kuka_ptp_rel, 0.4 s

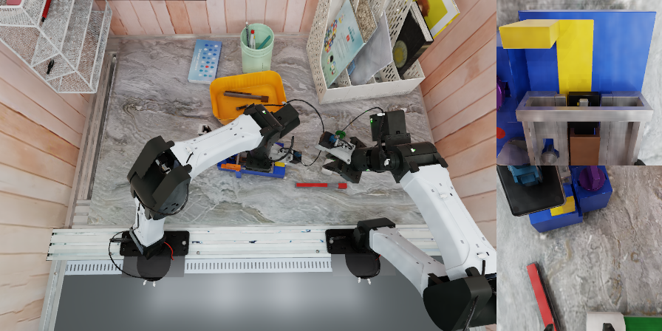R joints 7 60 45 -55 -29 -55, 206 -197 126, 23 52 -82, 92 -40 1, 29. L joints -53 117 94 -66 0 46, 235 -8 60, 0 0 -100, -99 15 0, 58. Camera -18 20 808, 30 1 -95, -1 -100 -1

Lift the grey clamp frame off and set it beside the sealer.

L: PTP_REL {A1 0.01, A2 -0.28, A3 0.86, A4 -1.19, A5 0.00, A6 0.01}
L: GRIP(51.5)
